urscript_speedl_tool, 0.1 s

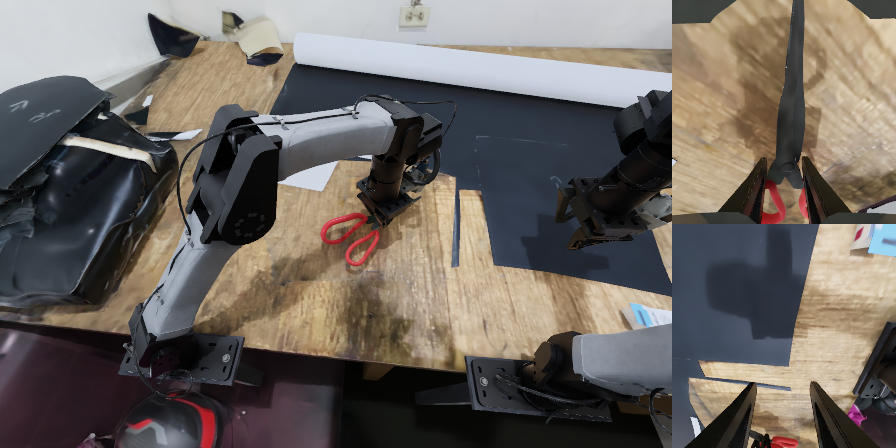R 406 430 261, 0 100 -1, -6 -1 -100, 55. L 82 500 350, 2 100 0, 55 -1 -84, 38. Camera 553, -3 83 56, 100 3 0

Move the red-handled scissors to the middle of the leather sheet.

speedl(in_tool([0.000, 0.000, 0.000, 0.00, 0.00, 0.00]), a=5) # right
rq_move(99) # right
speedl(in_tool([-0.005, 0.007, 0.030, -0.02, -0.01, 0.02]), a=5) # left
rq_move(255) # left
